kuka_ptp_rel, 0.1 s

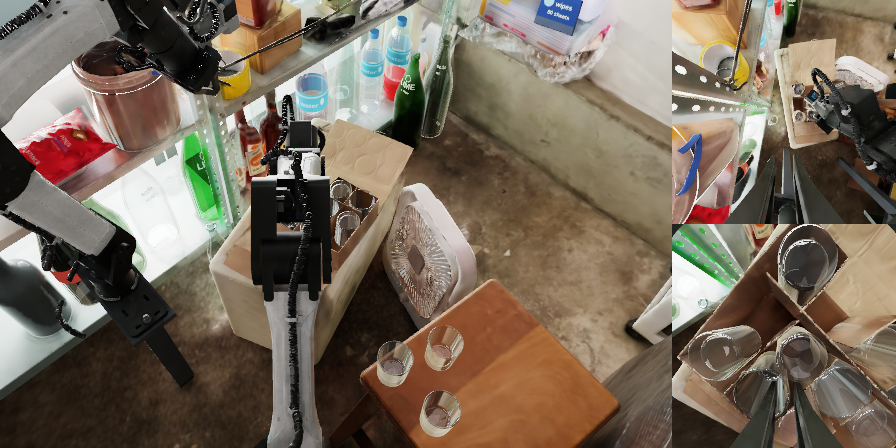R joints 48 144 105 -33 -4 -11, 351 173 69, 15 27 -95, 86 -51 -1, 18. L joints 13 75 80 -71 1 3, 284 294 362, 40 7 -91, 18 -98 0, 18. Camera -32 -327 960, 39 40 -83, 72 -69 0

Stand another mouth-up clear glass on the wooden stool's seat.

R: PTP_REL {A1 -0.20, A2 0.03, A3 -0.02, A4 -0.01, A5 -0.51, A6 0.10}
R: GRIP(14.9)
L: GRIP(18.4)
